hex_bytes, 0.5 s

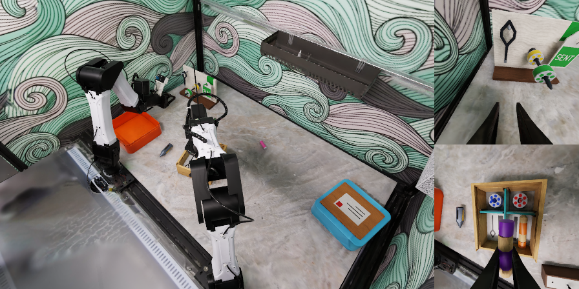R -61 708 539, -7 94 34, 91 20 -37, 20. L -231 763 943, 59 40 70, 79 -10 -61, 30. Camera 821, 0 77 64, 100 0 0

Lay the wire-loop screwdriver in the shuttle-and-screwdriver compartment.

7D680B8907D980780AEBD91B7CD9AF7F395088FB0A
